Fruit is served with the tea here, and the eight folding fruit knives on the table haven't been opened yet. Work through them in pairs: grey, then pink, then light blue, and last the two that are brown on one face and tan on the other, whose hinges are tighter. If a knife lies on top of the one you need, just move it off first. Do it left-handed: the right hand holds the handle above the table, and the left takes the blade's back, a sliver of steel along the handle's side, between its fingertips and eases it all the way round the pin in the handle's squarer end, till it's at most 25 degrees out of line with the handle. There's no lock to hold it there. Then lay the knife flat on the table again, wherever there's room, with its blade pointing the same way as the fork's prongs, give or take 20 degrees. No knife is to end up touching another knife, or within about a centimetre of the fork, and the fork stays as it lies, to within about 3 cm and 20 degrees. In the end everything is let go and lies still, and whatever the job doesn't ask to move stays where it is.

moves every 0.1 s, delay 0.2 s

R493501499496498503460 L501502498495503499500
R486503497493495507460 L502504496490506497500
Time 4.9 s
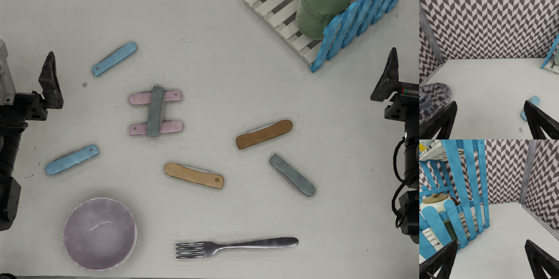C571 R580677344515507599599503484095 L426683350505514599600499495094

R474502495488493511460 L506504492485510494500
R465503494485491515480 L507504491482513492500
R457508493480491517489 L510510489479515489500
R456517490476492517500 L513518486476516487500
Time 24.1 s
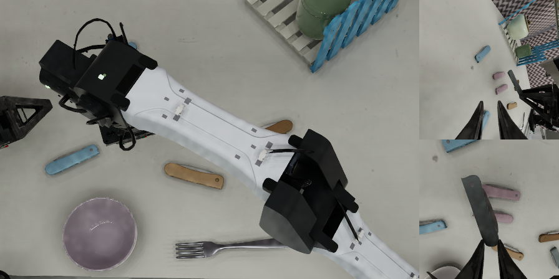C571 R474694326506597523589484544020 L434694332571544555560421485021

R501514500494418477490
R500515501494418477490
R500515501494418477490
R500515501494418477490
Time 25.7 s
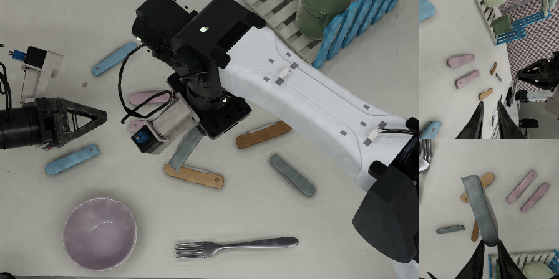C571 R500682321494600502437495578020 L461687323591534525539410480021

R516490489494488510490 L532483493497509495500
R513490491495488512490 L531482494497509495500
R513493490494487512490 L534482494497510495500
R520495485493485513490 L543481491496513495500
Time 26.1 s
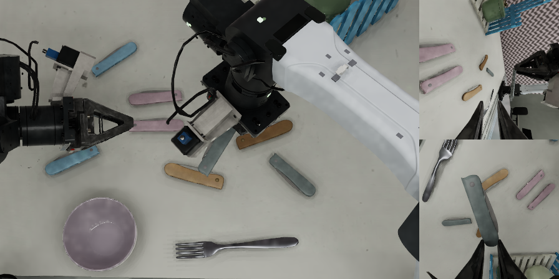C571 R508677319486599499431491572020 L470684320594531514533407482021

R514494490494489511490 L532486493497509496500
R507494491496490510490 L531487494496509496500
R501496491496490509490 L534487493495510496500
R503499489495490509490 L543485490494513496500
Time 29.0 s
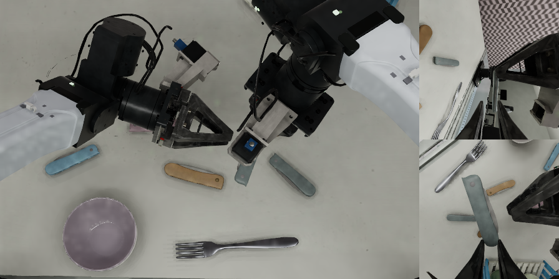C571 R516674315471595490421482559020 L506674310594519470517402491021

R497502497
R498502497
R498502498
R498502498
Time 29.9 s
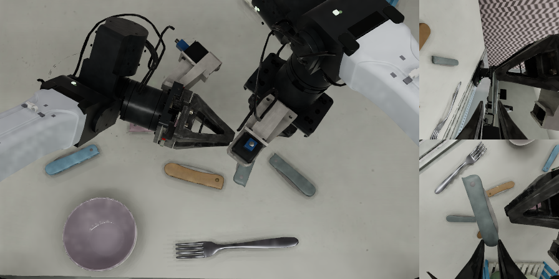C571 R516674315470595490422481559020 L506674310593519470517402492021

R500502499 L505499494
R500503499 L504499494500502500500
R500503499 L504498494
R500503499 L505498493500502500500
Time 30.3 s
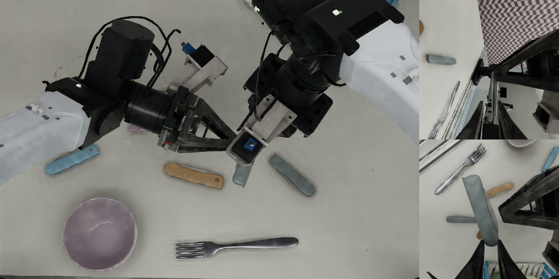C571 R516673315469595489422481559020 L508674308593519467517402491021

R500503500 L504498494
R500503500 L504498495501502500500
R500503500 L502498497
R500503499 L502498498
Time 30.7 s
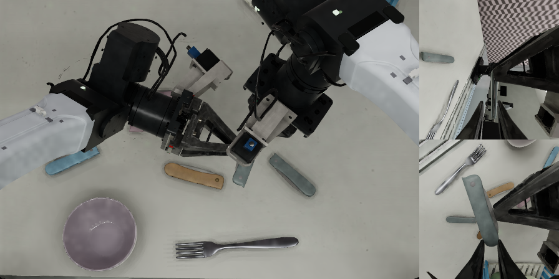C571 R516673315469595489422481559020 L509674306592519466517402491021

R500503500 L501499498
R500503500
R500503500
R500503500
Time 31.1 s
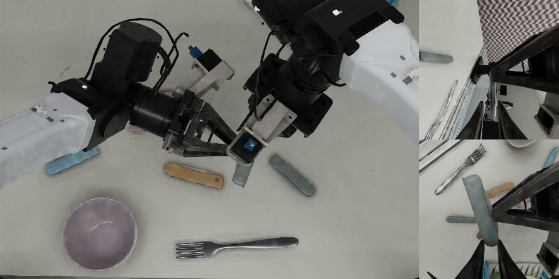C571 R516674315469595489422482559020 L509673306592519465517402490021

R500503500
R500503500
hold
hold
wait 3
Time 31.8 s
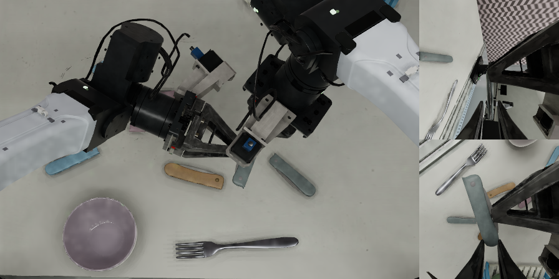C571 R516674315470595488422483560020 L509673306592519465517402490021

L499499500500500500480
L499500500500500500480
L499499500500500500493
hold
hold
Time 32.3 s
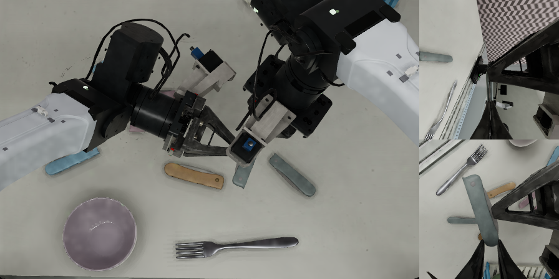C571 R516674314470595488422483560020 L509673306592519464517402490001

hold
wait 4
R501499501500501500490 L500500501501498499500
R502499501500503500490 L499500502501497499500
R504500502500506500490 L499499504501495499500
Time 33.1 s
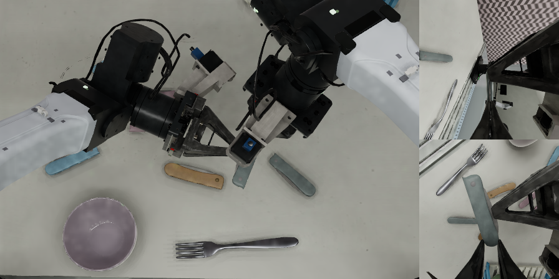C571 R516674314470595488422483560020 L509673305591519464517402491001

R506500502499509501490 L498499505502492499500
R511501503498515502490 L498499509503487499500
R515501504498521502490 L498498512504483499500
R519500504498526502490 L499497514506481498500
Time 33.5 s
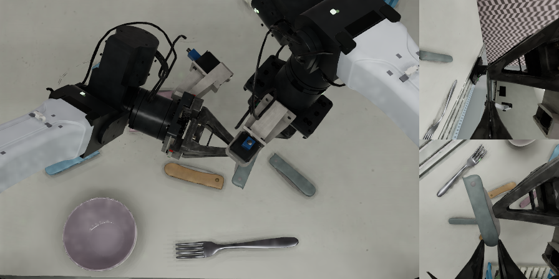C571 R516675314469594487425484564020 L508674306593519469517402492001

R521498505498528501490 L499495516507479497500
R521499504498529501490 L499495517506478497500
R521499502497530501490 L500496516506477497500
R520499500497530501490 L500496514506478497500
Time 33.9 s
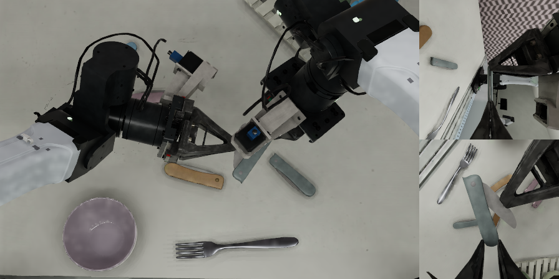C571 R521676315465593491442485580020 L507674309597519487518402492001

R519499500497530501490 L500496514505477497500
R517499499497531501490 L499497515505477497500
R516500499497531502490 L498497515505476497500
R514500499497531502490 L498498515506476497500
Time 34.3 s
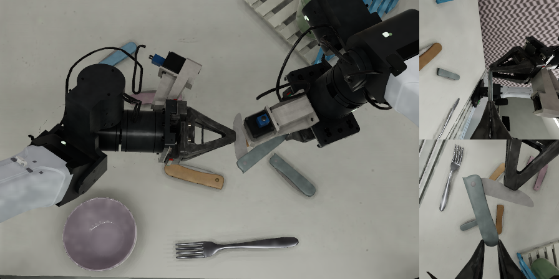C571 R527677315462592497465488593020 L507673312598518506518402492001

R512500499497531502490 L497497515506475497500
R510499499497531502490 L497497515506475497500
R508499498497531502490 L497497514506475497500
R507499499497531502490 L496497514506475497500
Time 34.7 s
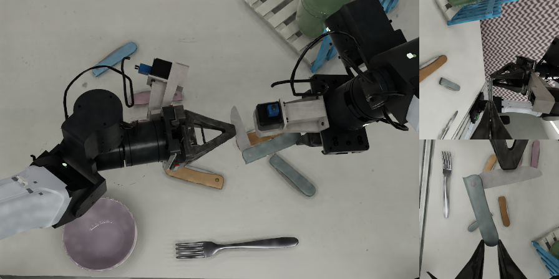C571 R531678313461592503492493599020 L507673314595516526518402493001

R505499499498531503490 L495498514506475497500
R502498499498531504490 L495497514506475497500
R500498498498530504490 L494498513506475497500
R498498499498530503490 L494498512506475497500
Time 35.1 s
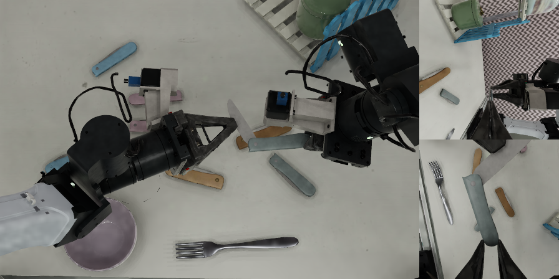C571 R534678311463592510521498598020 L508673317587513547519402493001

R497499498498529503490 L495500511506475497500
R496499498499529503490 L496501510505476498500
R495498499499528504490 L495500509505476497500
R493497501501525504490 L495500509504479497500
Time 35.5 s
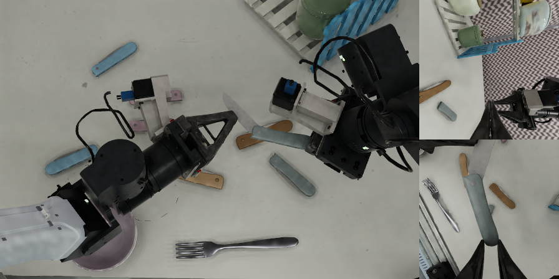C571 R535679310467593515548503588020 L508673319575509565519402492001

R493497502501522503490 L495500509504481498500
R495497504503515503490 L496500508503487499500
R497496505504509502490 L497499506502491499500
R498497504505504502490 L498500504502495499500
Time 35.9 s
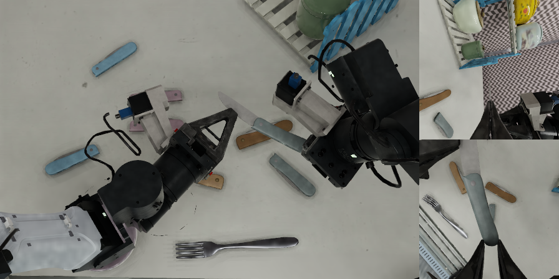C571 R534679308469593519566506575020 L507673321563506577518402493001

R499497504505502501490 L499500502502496499500
R499497504506501501490 L499500502501497499500
R499496504506501501490
R499496504506501501490
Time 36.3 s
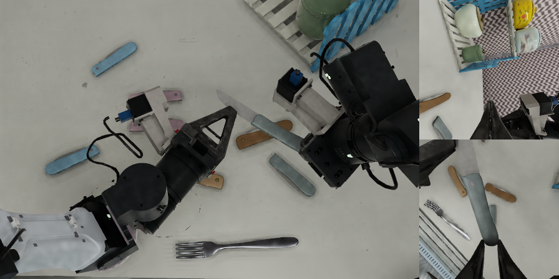C571 R534679308469593519568507573020 L507673321562506579518402492001

R500496504506501500490
R500496504506500500490
R500496505506500500490
R500497504506500500490
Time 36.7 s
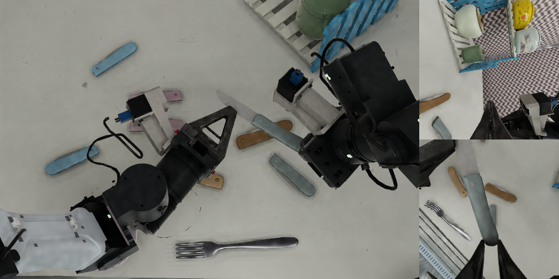C571 R534679308469593519568508573020 L507673321561505579518402492001

R500496504506500500490
R500496504506500500490
R500497504506500500490
R500497504506500500490
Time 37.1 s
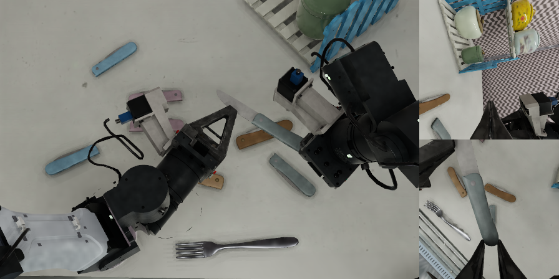C571 R534679309469593520569507572020 L507672321561504579518402492001

R500497504505500500490 L500501500500500501520
R500497503505500500490 L500501500500500501520
R500497503505499500490 L500501500500500500514
R500497503505500500490
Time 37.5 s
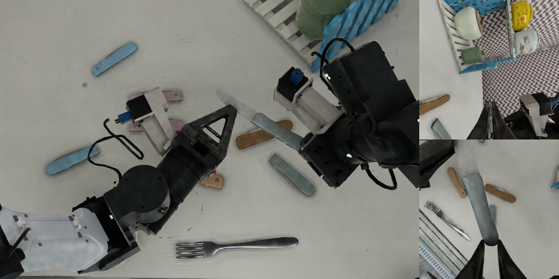C571 R534679309469593520569507572020 L507673322560504580519402491019

R500497503505499500490
R500497503505499500490 L501498499
R500497503505499500490 L501497499
R500497503505499500490 L500497499
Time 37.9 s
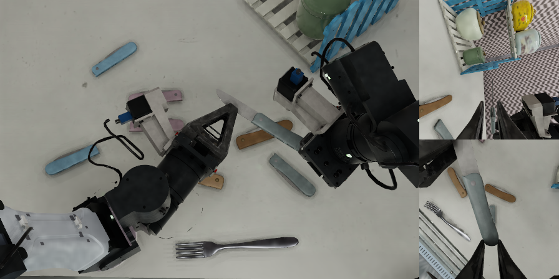C571 R534679309469593520569507572020 L507673322560505580520402491020

R500497503505499500490 L497497494
R500497503505500500490 L494497490
R509502506505496497490 L488497482
R518507508504491493490 L481495476
R530512513503487490490 L485494474500502497500
R539516514502485488490 L493492474501503497500
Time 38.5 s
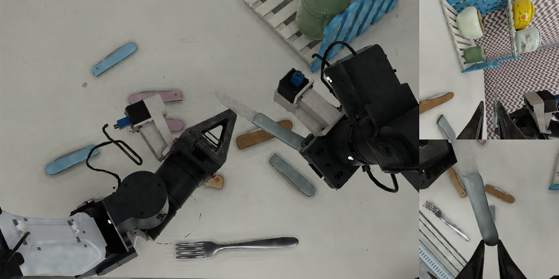C571 R535679309469593522566504575020 L505674318560506579521403491020

R540519511500484488490 L499494477501503497500
R540521508498482489490 L501495475501504497500
R540522507497481490490 L500492473501504496500
R541523507496480491490 L500490470502504496500
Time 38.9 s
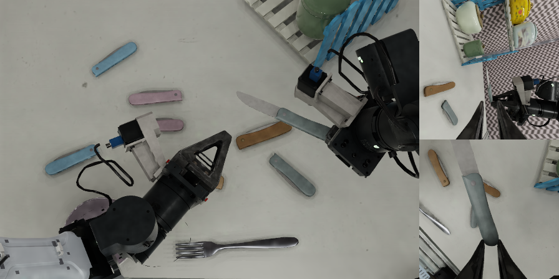C571 R546681314476594523558495581020 L505673310564505577520403490020

R527518502496484494490 L498490479501502496500
R525518502495483496490 L497492485501501496500
R528518503495483497490 L495494488501501497500
R535522506494483496490 L497495484501502497500
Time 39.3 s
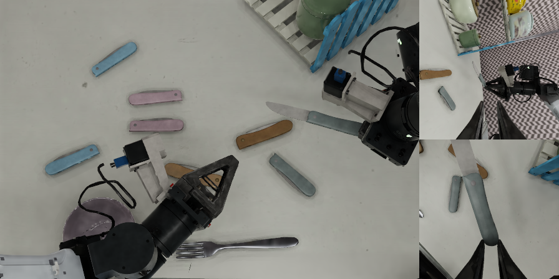C571 R557686318481596518547492588019 L507672302567503574518402488020

R537524508495482497490 L496495488501502497500
R534524509496480499490 L495494493500501497500
R532523510497479500490 L494494498500500497500
R521516508499483501490 L494495498
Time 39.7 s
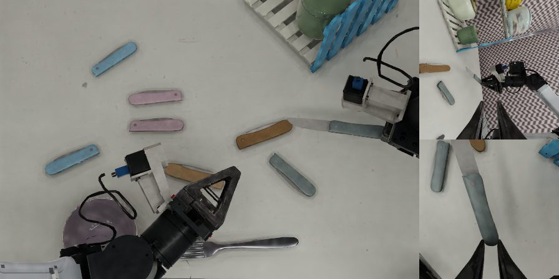C571 R571695320484598509533497594019 L507671298569502573517402486020

R516515507499484501490 L495497498
R513516506499486502490 L495498498
R512517505498488503490 L495498498
R509519503498492503490 L495498498
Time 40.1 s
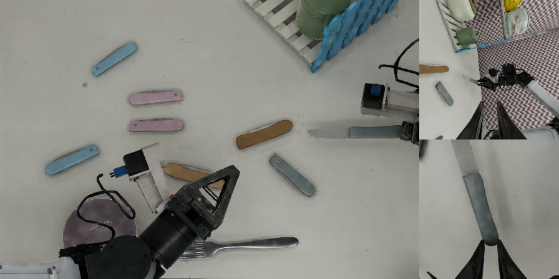C571 R577699322484598507521496598019 L507671299568502573517402486020

R503516501499494503490 L495498498
R499515500499496503490 L495498498
R498516496497498503490 L495498498
R498515494496499503490 L495498498
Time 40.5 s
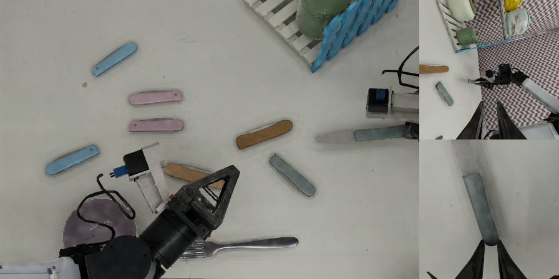C571 R579703324483598507515495599019 L507671299568502573517402486020

R498515493496499503490 L497497498
R498515493496499503490 L498497499
R498515493495500503490 L498497499
R498514492495500503490 L498497499
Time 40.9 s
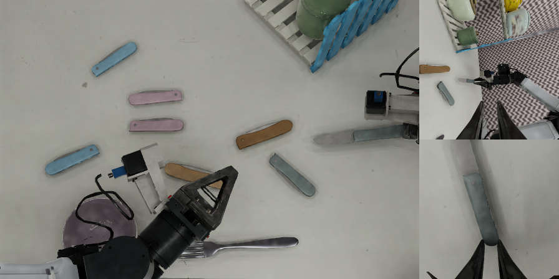C571 R579706325483598508514494599019 L506671298568502573517402486020

R498513492495500503490 L498497499
R498511491496500503490 L498497499
R498509492495500503490 L498497499
R498508491495500503490 L498497499
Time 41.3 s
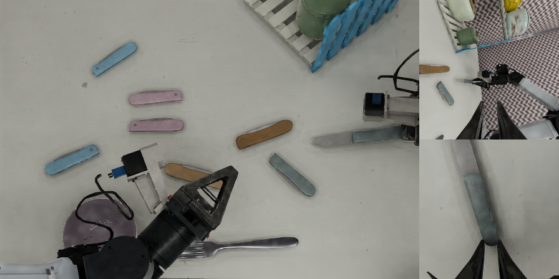C571 R579708325483598508514494599019 L506671298568502573517402486020

R498507492495500503490 L498498499
R498507492495500503490 L498499499
R498507492495500503490 L498499499
R498507492495500503490 L498499499
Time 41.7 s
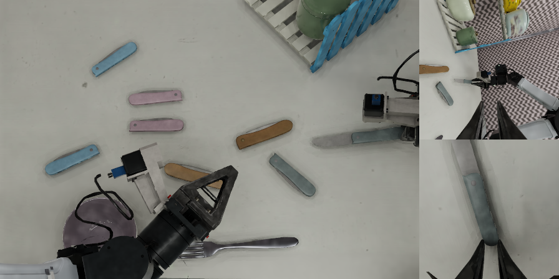C571 R579708325483598508514495599019 L506671298568501573516402486020

R498507492495500503490 L498499499
R498505493496500502490 L498499499
R499503494497500502490 L498499499
R499501495 L499498499
R499501495 L499498499
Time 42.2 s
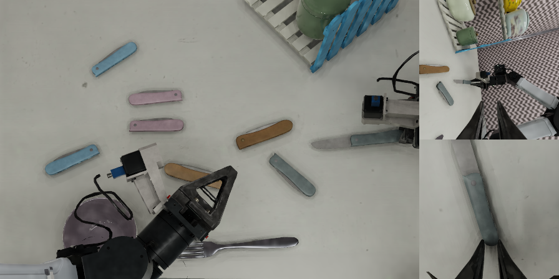C571 R579710324482598505514497599019 L506671298568501573517402486020

R499501495
R499501495
R499501495
R499501495
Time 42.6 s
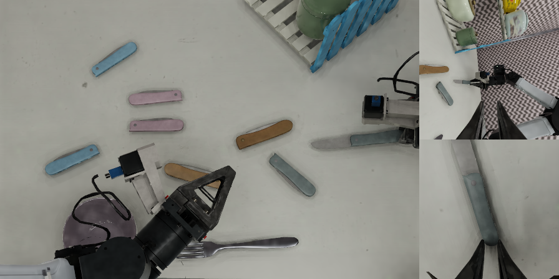C571 R579710324481598505514497599019 L506670298568501573516402486020

R499501496
R500501497
R500501498
hold
hold
